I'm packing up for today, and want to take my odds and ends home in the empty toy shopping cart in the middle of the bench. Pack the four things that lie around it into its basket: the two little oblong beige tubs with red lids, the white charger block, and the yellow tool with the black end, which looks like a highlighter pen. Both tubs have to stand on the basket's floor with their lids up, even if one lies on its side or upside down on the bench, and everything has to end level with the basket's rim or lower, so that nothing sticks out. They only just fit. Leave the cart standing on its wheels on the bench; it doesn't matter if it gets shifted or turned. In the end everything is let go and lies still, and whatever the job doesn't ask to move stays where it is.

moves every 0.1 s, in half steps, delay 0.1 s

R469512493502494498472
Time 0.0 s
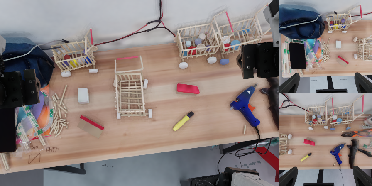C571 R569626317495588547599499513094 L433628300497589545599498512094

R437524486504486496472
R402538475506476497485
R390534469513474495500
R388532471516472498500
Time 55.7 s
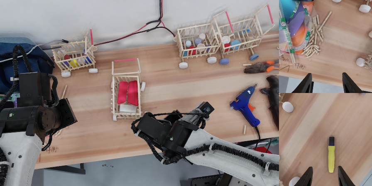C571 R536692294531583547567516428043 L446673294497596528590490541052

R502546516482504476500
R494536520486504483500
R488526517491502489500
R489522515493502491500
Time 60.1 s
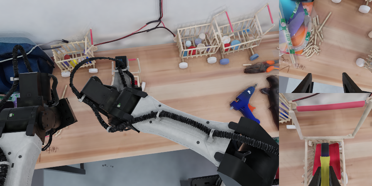C571 R491675315501581558600496503014 L446673294497596529590490541052

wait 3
R506512499502502502500
R510524499506506503500
R512536499504504502500
R514546497
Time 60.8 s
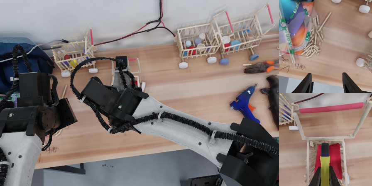C571 R491676315500581559600499502014 L446673294497596529590490541052

R514544499
R512540499502502496500
R512534499501502494514
R512528499501502494509
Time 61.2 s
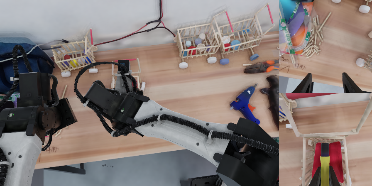C571 R491679314499581559600500502018 L446673294497596529590490541052

R512526499501502494500
R512526499501502492500
R514526497499502492500
R516526498499502490500
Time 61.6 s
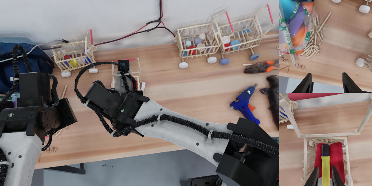C571 R491679315498580560600501502023 L446673294497596529590490541052

R516526498499502492500
R519494488497502490500
R520460476497502490500
R516426475499502494500
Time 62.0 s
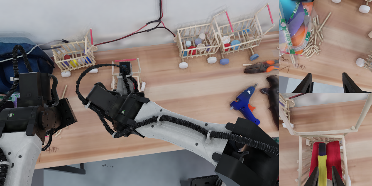C571 R493680313502581559600497501023 L446673294497596529590490541052

R512394479502500500500
R511404491
R513434493
R515468493
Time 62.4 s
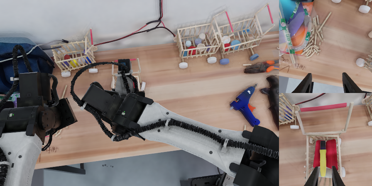C571 R493668311500579561600499501023 L446673294497596529590490541052

R513484495
R508482497
R504482498
R502482500
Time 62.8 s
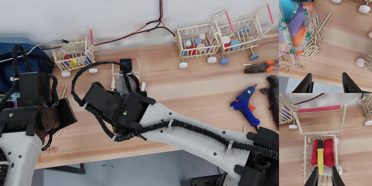C571 R494669311502580559600496501023 L446673294497596529590490541052

R500484500
R500488500
R500492500
R500494500
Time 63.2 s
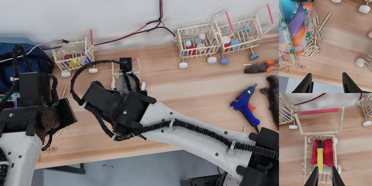C571 R494667311502580560600497501023 L446673294497596529590490541052

hold
hold
hold
hold
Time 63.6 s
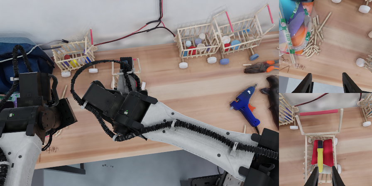C571 R494666311502580560600497501023 L446673294497596529590490541052

hold
hold
hold
hold
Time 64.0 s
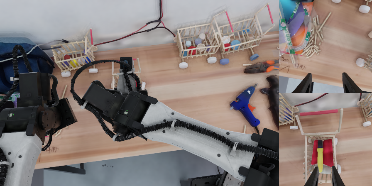C571 R494666311502580560600497501023 L446673294497596529590490541052

hold
hold
hold
hold
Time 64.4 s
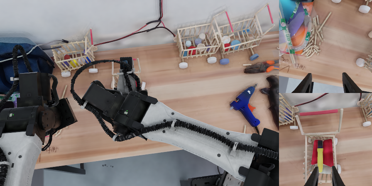C571 R494666311502580560600497501023 L446673294497596529590490541052

hold
hold
hold
hold
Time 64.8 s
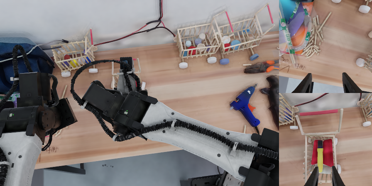C571 R494666311502580560600497501023 L446673294497596529590490541052

done
